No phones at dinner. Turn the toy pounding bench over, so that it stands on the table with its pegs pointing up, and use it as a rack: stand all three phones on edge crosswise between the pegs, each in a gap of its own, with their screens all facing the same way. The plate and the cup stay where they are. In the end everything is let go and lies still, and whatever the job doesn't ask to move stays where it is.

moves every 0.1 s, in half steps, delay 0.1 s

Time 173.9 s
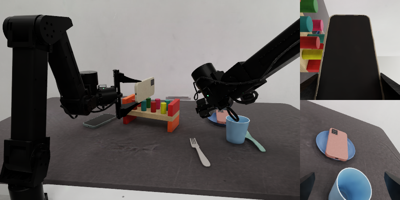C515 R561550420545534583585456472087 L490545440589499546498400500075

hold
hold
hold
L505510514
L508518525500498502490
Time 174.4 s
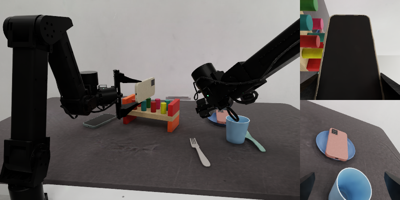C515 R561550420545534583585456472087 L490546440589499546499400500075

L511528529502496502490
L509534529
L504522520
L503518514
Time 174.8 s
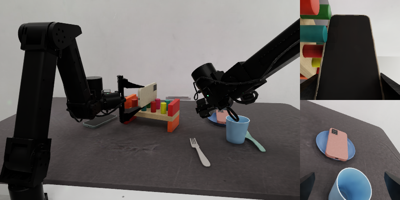C515 R561550420545534583585456472087 L492552445589500546499400502075

L503518512
L503524512
L501512508
L501508508
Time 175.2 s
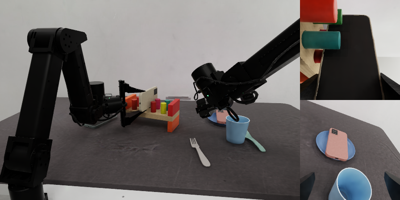C515 R561550420545534583585456472087 L493556447589500546499400501075

L503510508
L503514506
L501512506
L501510508
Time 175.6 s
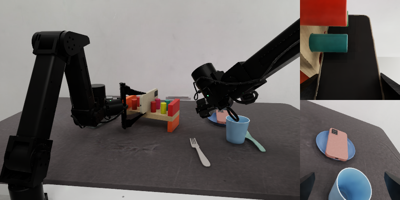C515 R561550420545534583585456472087 L493558447589500546499400501075

L501512508
L501508506
hold
hold
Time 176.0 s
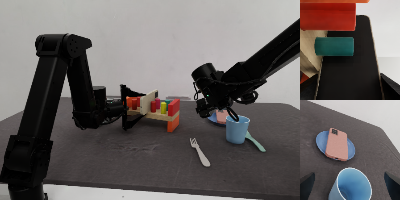C515 R561550420545534583585456472087 L494560448589499546499400500075

hold
hold
L498502502500498500514
L498502500500498500514
L498502500500498500512
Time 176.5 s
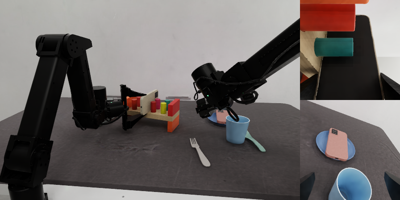C515 R561550420545534583585456472087 L494559449588498547499400498080

L500508498
L500510498
L500508498
L500506498
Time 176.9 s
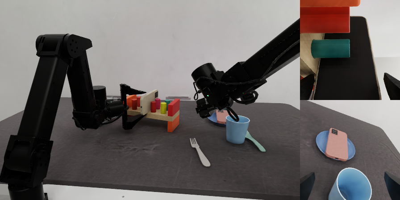C515 R561550420545534583585456472087 L494559449588498547499400498087

L500504498
hold
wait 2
R504504516497502506500 L479502488
R507508529491502515500 L456502476
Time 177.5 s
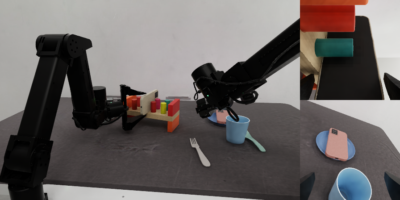C515 R561550420545535582585457472087 L493560448588499547499400499087

R508516545488500521500 L439496470
R511522553484500524500 L434490464502500500500
R506520540488498517500 L453490472
R508522543486498519500 L460476482497496510500
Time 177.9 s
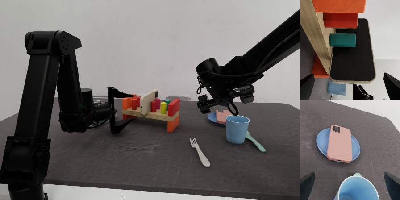C515 R564552428542545579589464472087 L482561443587500549500400501087

R511526557482498524500 L458462484492492521500
R513524553484498522500 L461468490490490521500
R511530551484498522500 L460488482482488522500
R513534557482498526500 L453490472478484522500
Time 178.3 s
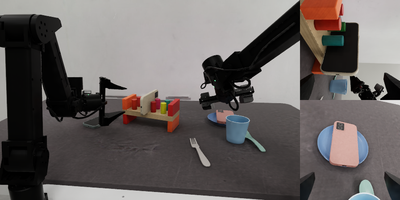C515 R568557440535559573594475476087 L474553439583513553511401507087

R515530551484498524500 L456490476482484520500
R512530543484498522500 L452498478482486518500
R510532539486498521500 L448498481483488516500
R511532535486500519500 L450492485489490515500
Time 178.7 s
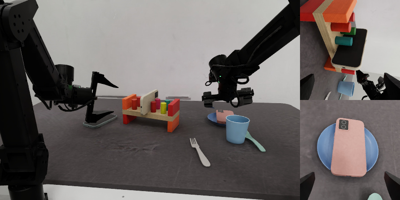C515 R571562448527568568596484477087 L465551435576527559520404518087

R504524526489500515500 L467496489493492511500
R502522518493500513500 L484498496497496506500
R502522516493502513500 L494496501
R505520514493502513500 L496494502
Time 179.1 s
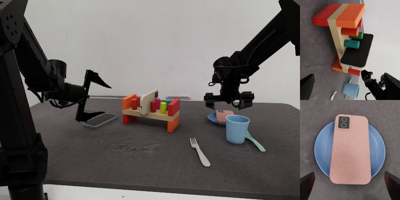C515 R573567453521575563597492477087 L460551433572535560525406525087

R503516512495502511500 L496492504
R501516510497502508500 L496492504
R499516510497500508500 L496492504
R501514512495500509500 L498494502
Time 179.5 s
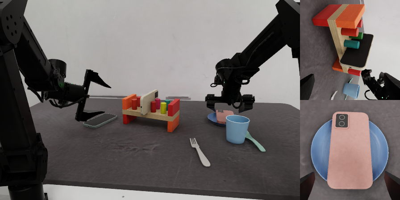C515 R574569455519577561597496475087 L460551433572534560525406524087

R503514512495502509500
R501510506497500506500
R498508502
R496504502
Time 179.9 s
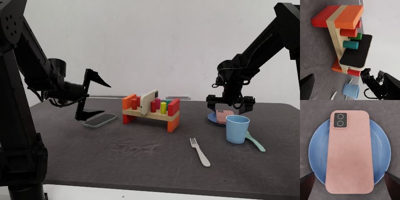C515 R575570456516579559597499475087 L460550434572534560525406523087

R496504502
R496504502
R496504502
hold
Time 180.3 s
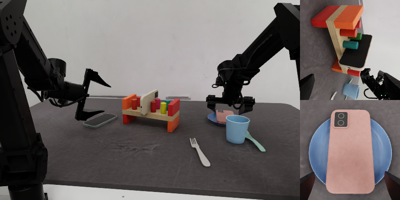C515 R575571456516579559597499475087 L460550434572534560525406523087

hold
hold
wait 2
R502512502
R504522504
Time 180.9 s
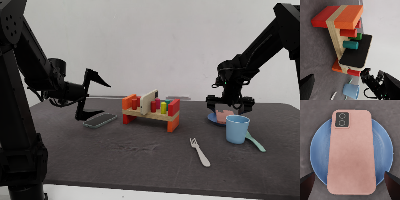C515 R575571457515579559597500475087 L460550434572534561525406523087

R505526506
R504516504
R502514502
R502514502
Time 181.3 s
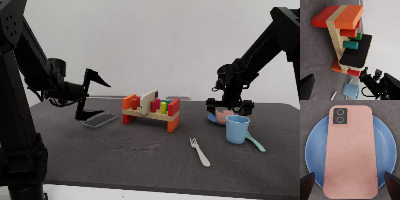C515 R575575458515579559597500475087 L460550434572534561525406523087

R502518502
R502518502
R502518502
R502514502
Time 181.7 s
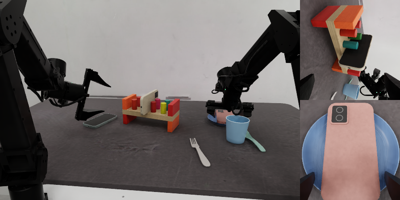C515 R576578458515579559597500475087 L460550434572534561525406523087

R500508500
hold
hold
hold
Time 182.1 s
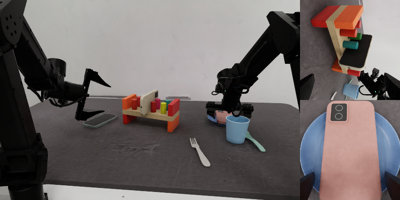C515 R576578458515579559597500475087 L460550434572534561525406523087

hold
hold
hold
hold
R500500500500500500460
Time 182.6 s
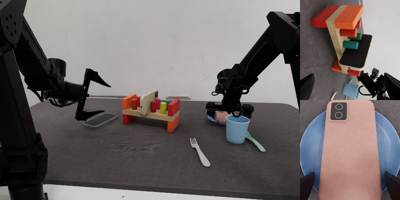C515 R576579458515579559597500475087 L460550434572534561525406523087

R500500500498500500460
R500500500498500500460
R500500500500500500460
R500500500500500500460
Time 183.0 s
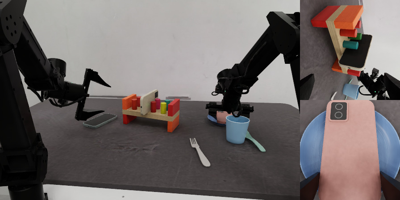C515 R576579458515579559597500475074 L460550434572534561525406523087

R500476500
R500450500
R479428492505502512490
R459410494514502525490
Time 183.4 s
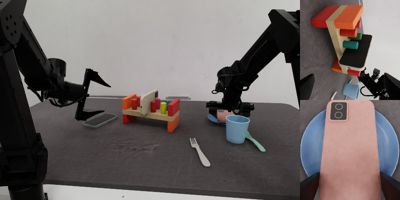C515 R575574456514581556597501475074 L460550434572534561525406523087

R441412494522504536490
R431424489522504542490
R428434487522504544490
R429434489522504544490
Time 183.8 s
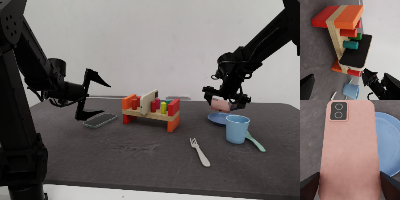C515 R563562452496577564593526475074 L460550434572534561525406523087

R431434491524504542490
R433436490524506542490
R451448497519504530490
R449450497519504530490
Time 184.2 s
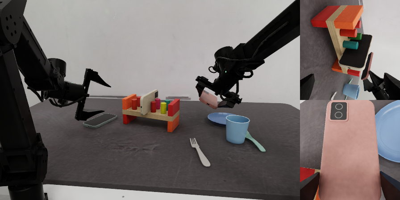C515 R551554448480568570584549477074 L460550434572534561525406523087

R443448493521506534490
R447452495519504528490
R443448495519504530490
R441448492521504534490
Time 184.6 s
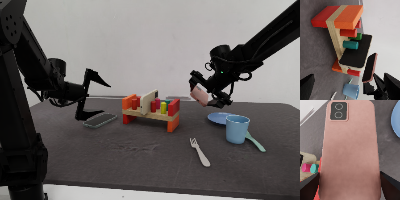C515 R542550445471560574574564478074 L460550434572534561525406523087

R449452495519504530490
R443450495519504532490
R439448490521506534490
R447452491519506530490
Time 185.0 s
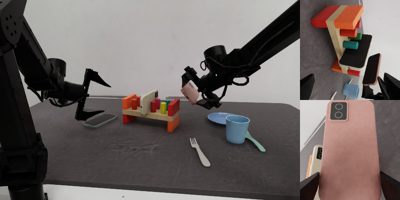C515 R531547442462549579561577481074 L460550434572534561525406523087

R443452491521506534490
R439452492522508538490
R451456495519506532490
R445460495519504534490
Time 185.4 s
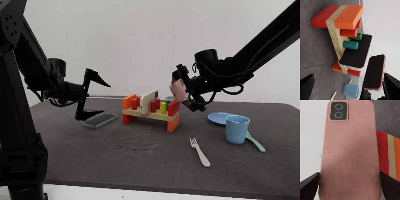C515 R519543438455536582545588486074 L460550434572534561525406523087

R441466496520508540490
R455470496517506531490
R460474498517504531490
R464478503517506533490
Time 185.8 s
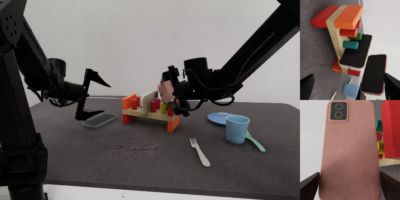C515 R510543437453523585529595491074 L460550434572534561525406523087

R464484499515506533490
R476476500514502523490
R484474504514504521490
R486478505512504521490
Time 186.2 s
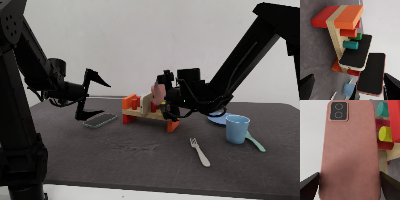C515 R504545436452513587516598494074 L460550434572534561525406523087

R484484502512504519490
R482478500512502517490
R486476501512502517490
R486476503512502517490
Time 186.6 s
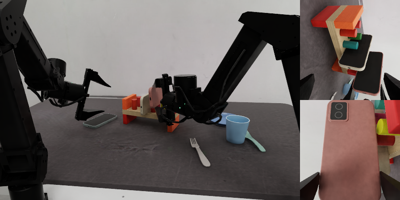C515 R501547436452509587510599495074 L460550434572534561525406523087

R486476503511502515490
R488476503511502515490
R494474503509502511490
R496472500509500509490
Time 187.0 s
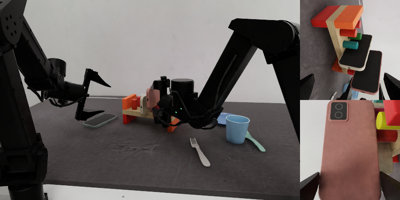C515 R500548436452504588504600497074 L460550434572534561525406523087

R498472500507500507490
R498472500507500507490
R498474502507500505490
R498474502507500505490
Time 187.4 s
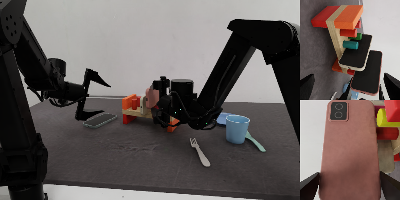C515 R499548436452503588503600498074 L460550434572534561525406523087

R500478500506500503490
R500484500
R500492500
hold
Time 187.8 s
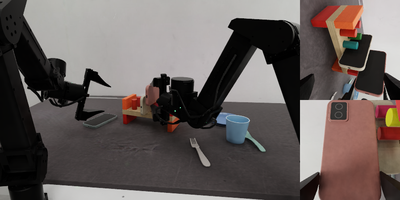C515 R499545436452500588501600500074 L460550434572534561525406523087

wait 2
R509512515
R517524529
R519540530
R510544521
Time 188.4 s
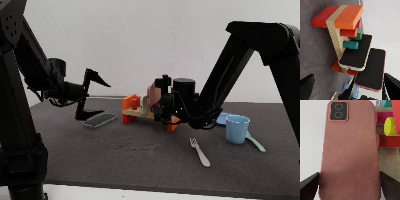C515 R502548440454500589501600501074 L460550434572534561525406523087

R501536512
R501520506
R503516506
R503518508
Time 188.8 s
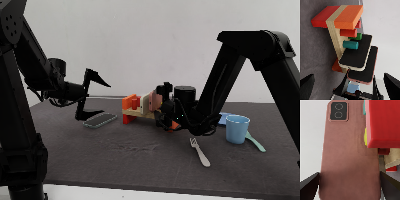C515 R502553442453500588501600501074 L460550434572534561525406523087

R503524508
R505522508
R503520506
R503518506
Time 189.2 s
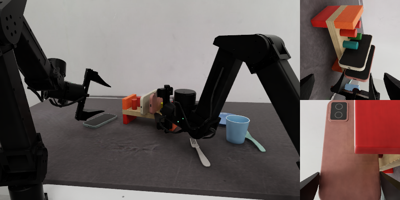C515 R503556443453500588501600501074 L460550434572534561525406523087

R503518506
R502514504
R502508502
R500506500
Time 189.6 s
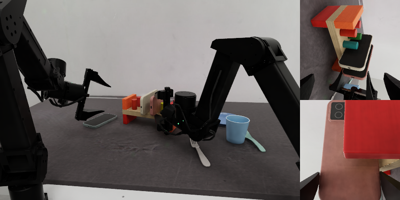C515 R503557444453500588501600501074 L460550434572534561525406523087

R500508500
R500508500
R500506500
R500506500
R502504502
R500504500
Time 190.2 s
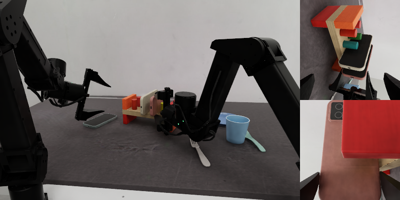C515 R503558444453500588501600501074 L460550434572534561525406523087

hold
hold
hold
R500500500502502500514
R500500500502502500514
